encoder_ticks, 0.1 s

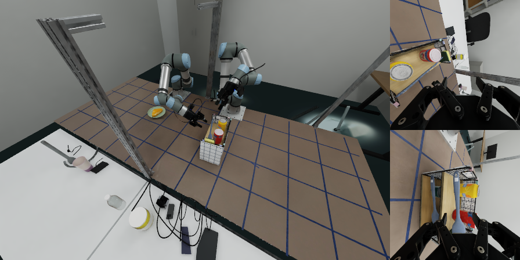R joints 113 -53 79 -134 -34 -162, 557 245 244, -17 85 -50, -14 48 86, 71. L joints -64 -68 -123 -31 56 -63, 545 329 432, 80 -18 -57, 55 -18 82, 80. Camera 1221 500 955, -60 -30 -74, -45 89 1
3332,1445,2943,520,1661,203,71,1315,1271,647,1691,2684,1335,80

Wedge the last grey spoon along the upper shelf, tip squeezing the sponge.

3318,1416,2947,565,1660,176,88,1315,1271,647,1691,2684,1335,80
